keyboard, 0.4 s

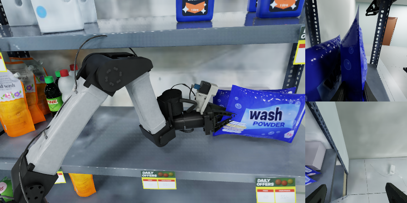R 655 122 433, 12 54 83, 99 1 -15, 92. L 218 318 521, 99 -10 -3, -4 -8 -100, 25. Camera 440, -2 45 89, 100 6 0

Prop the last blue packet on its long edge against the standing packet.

L> a1 f1 x25
